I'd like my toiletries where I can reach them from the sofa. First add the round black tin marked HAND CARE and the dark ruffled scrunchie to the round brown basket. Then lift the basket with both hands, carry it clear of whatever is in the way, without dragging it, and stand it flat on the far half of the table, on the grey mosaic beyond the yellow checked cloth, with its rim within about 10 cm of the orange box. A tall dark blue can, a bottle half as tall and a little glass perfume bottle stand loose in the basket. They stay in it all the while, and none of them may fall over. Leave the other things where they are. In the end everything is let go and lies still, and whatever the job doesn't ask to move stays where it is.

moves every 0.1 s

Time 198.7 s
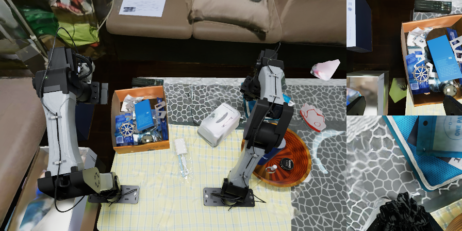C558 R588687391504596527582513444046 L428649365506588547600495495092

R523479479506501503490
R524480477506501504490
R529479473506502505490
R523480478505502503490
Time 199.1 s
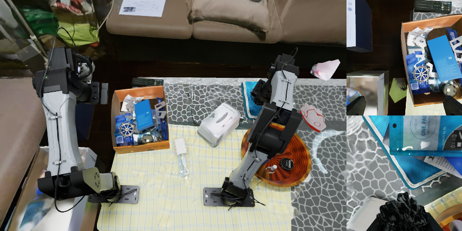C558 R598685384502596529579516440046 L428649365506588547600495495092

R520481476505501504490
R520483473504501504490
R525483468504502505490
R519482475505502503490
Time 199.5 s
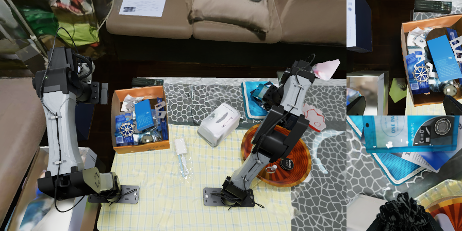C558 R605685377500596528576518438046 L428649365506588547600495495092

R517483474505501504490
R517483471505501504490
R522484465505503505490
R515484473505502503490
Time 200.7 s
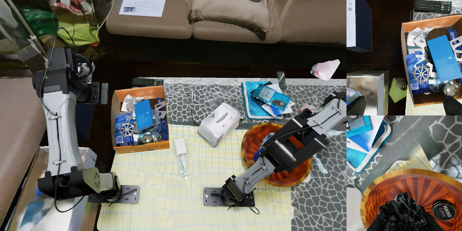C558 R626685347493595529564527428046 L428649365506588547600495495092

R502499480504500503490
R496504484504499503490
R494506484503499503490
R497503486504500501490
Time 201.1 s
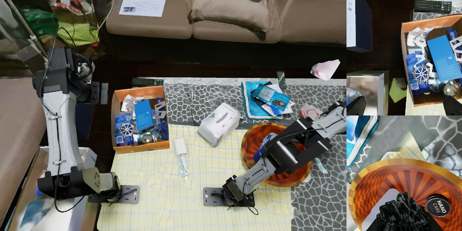C558 R626690341489595528562529427046 L428649365506588547600495495092

R499499490505500500490
R499496491505500500490
R499494494505500499490
R498495495505500499490
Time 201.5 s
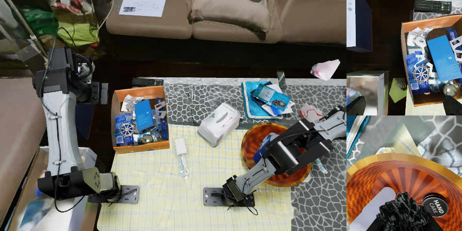C558 R626693338487595527562529427046 L428649365506588547600495495092

R497495496505500499490
R497495495505501499490
R498493497505501498490
R498489498506501498490
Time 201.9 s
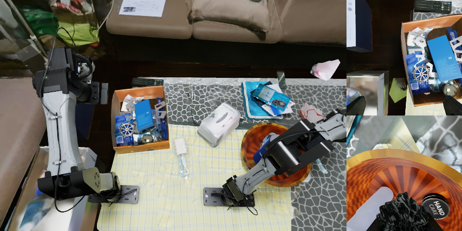C558 R625697336485595526562529427046 L428649365506588547600495495092

R499486499506501497490
R500485499506501497490
R500485500506501497490
R500486500505501498490
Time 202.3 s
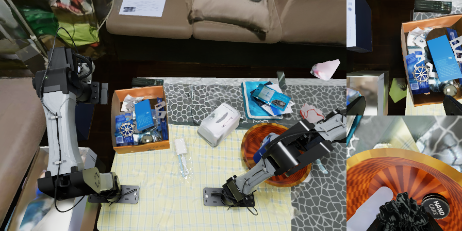C558 R625697336486595527562529427046 L428649365506588547600495495092

R500486500505501498490
R500486500505501498490
R500486500505501498490
R500486500505501498490
R500488500505501498490
R499492500504500499490
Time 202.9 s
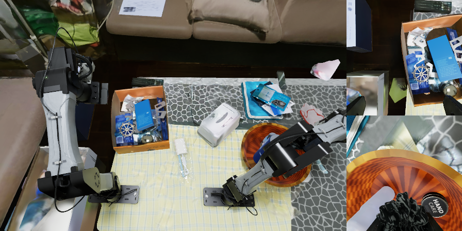C558 R626694336488595529562530427045 L428649365506588547600495495092

R498497500
hold
hold
hold
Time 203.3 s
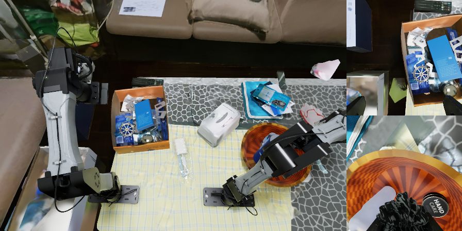C558 R625693336488594531562531428045 L428649365506588547600495495092

hold
hold
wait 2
R499505501 L506502499
R498510501 L512503497500501499500
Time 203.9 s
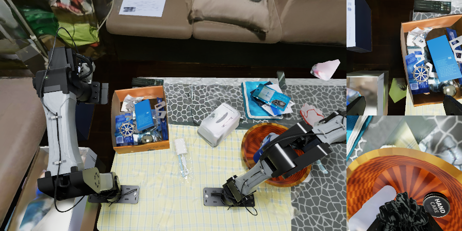C558 R625694336488594531562532428045 L429649365507588547600495495092

R498519502500499500490 L525507494500502497495
R498525503 L534509491501503496495
R497523503 L532508491501502496500
R497523503 L532508490501500496495
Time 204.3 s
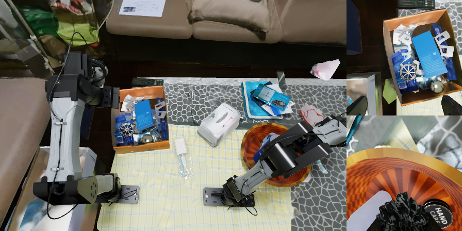C558 R625700336489594532562532428045 L439652363513588546599491489088

R498524503 L534510491501500496495
R497528503499498502490 L537512489500500496500
R496523502498499503490 L524508492500498497500
R496523501498499503490 L523508492500497497495
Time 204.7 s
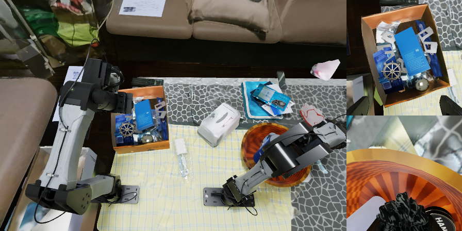C558 R625705336491594533563531429045 L452655360520587546598486484083

R498525502498499503490 L528510492500498497495
R497528501498499503490 L535512490500500496500
R496524501497499504490 L523509493500498497500
R496520501497499504490 L523509493500498497495
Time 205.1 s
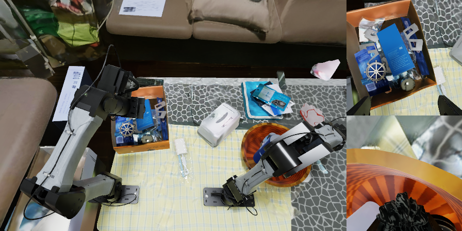C558 R625709336491594533563531429045 L463658357525586544596482480078

R498518502498499503490 L528509492501499497495
R498519501498499503490 L535511490501500496500
R496517501498499503490 L522509493500498498500
R496515501498499503490 L521509493500497498495
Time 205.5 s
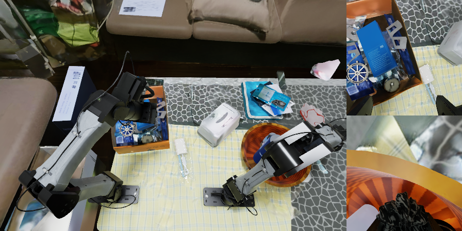C558 R625711336491594533563531429045 L475661354531585544595478476074

R497512501498499503490 L527510494501498497495
R497511502498499503490 L535514492501500497500
R498511502498499503490 L522512495
R498511502498499503514 L522514495499498499495
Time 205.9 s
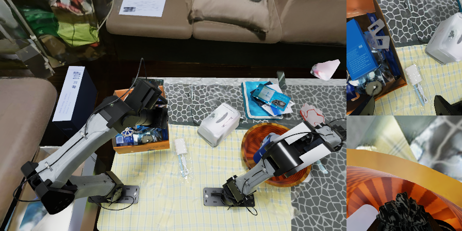C558 R625711336491594533563531429046 L485663351536582543592474473070

R498511502498499503514 L528514496500499498495
R498511502498499503510 L536516493499500498500
R498511502498499503500 L523515495
R498508502 L523515495499499499495
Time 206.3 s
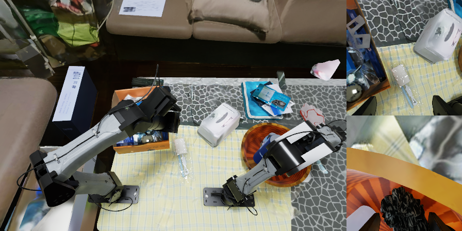C558 R624713336488594532562532429057 L496666348541581542590470470066

R500504502 L528514495501499498495
R500503502 L535516493500501498500
R500503502 L523515495
R501499502500499499500 L523515496500499500495
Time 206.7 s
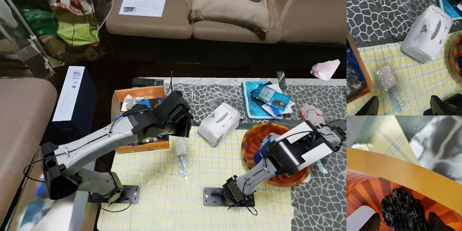C558 R624714336488594532562532429057 L507669346546579540588466467061

R502495503501499498500 L529514495501500498495
R503491503502499497500 L536517493501502498500
R503491503502499497500 L522517494
R505481505504499495500 L522517495500500500495
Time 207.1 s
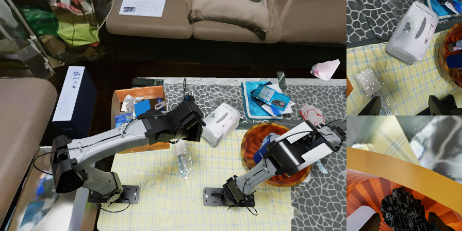C558 R624713336488594532563532429057 L518672343551577539585462464057

R507470506506498493500 L528515495500500499495
R510460507508497492500 L536518493500502499500
R511463507507498492500 L525515495
R516458507509495493495 L527509496501501498495
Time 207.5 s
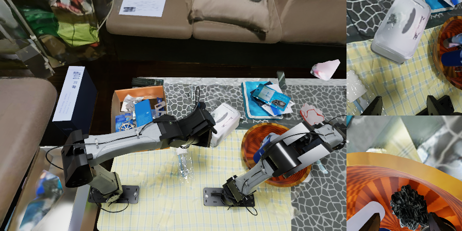C558 R625708337491593535566532432057 L528678340552577536584461462054

R517454503510493495495 L533506497502501496495
R523448502512491494500 L540509496502502496500
R520459502510493494500 L528507498502501498500
R520470492510492495495 L528506499502500497500
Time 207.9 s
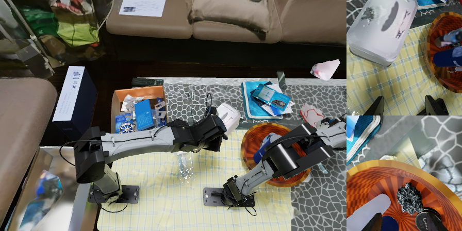C558 R629695336490590543571536440052 L539682338556575534581458459049

R520478480510491498495 L534506501502500496500
R526478471511489498500 L541510500502501496500
R521484481509490496500 L528510500
R520486481510489495500 L526512503502500499494
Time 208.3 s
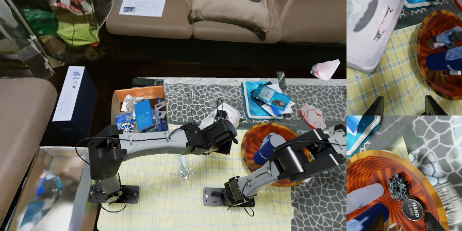C558 R635690327486586548574541448049 L549687337559573533579456457048

R519486476510489496500 L531512507502500498494
R524486470511489496500 L536516508
R521489477509491495500 L525516505
R515497484505490495494 L521514504
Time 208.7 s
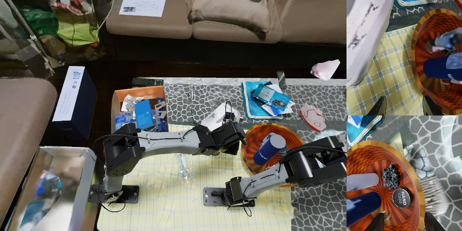C558 R640688318482583553578545457047 L558693339560573533578456457044

R509501488501491497494 L521508506
R508504488499492499500 L522508506
R508505486498494499500 L518510505
R507504486498496499500 L515508505
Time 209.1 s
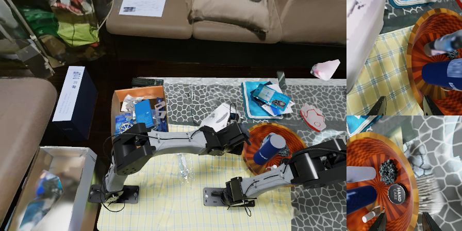C558 R641691316477582552581546464043 L563697340560573533578455457044

R506503487497497499500 L513505504
R505501490498498499500 L511502503
R505502492497498499500 L510502503
R503503493497498500500 L510503503
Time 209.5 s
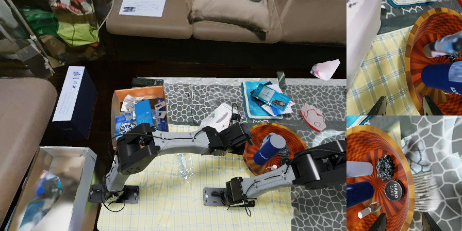C558 R641692314476583550582545465043 L565698341560573533578455457044

R503504493496499500500 L511504504
R502504493496499500500 L511505504
R502502494496499500500 L510503503
R503502495497499500500 L507501502
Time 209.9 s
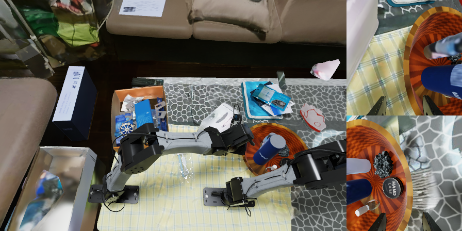C558 R641693313475584548582545465043 L567700341560573533578455457044

R503501496 L506499502
R503500497 L506498502
R503498497 L505498502
R503498498 L505499502
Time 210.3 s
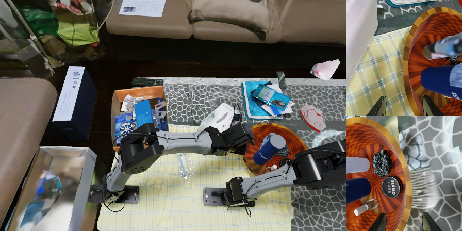C558 R641694313474584547582545465043 L567700341560573533578455457044

R503498498 L505500501
R503498498 L505499502
R503498498 L505500502
R503498498 L505499501
R502498498 L505500501
R501499498 L505500502
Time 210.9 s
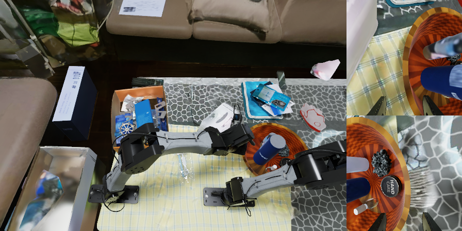C558 R642693313475585546583544465043 L567700341560573533578455457044

L505500502
L505500501
L505499501
L505500502
L505500502
L505500502
L505499502
L505500502
L505500502
L505500501
L504500501
L504500502
L504500501
L504500501
L504500501
R498505502499500501500 L508503504
R496509504498499501500 L511506506
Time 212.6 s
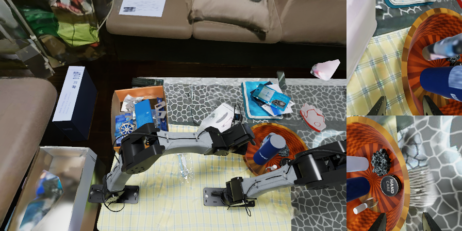C558 R642693312474585546583544465043 L568700342561572533578455456044

R491521508496499502500 L517514511
R487529511495498503500 L519519514
R483528512495499504500 L517518514
R484523513497499503491 L513516513501500500491
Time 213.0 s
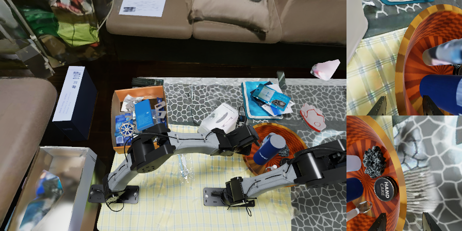C558 R641701314473586543583543465041 L574706343560573533578455457042

R486520511498500503491 L512512513501500499491
R487516510 L511509513501500499495
R488513510 L508510512
R488512510 L507509510
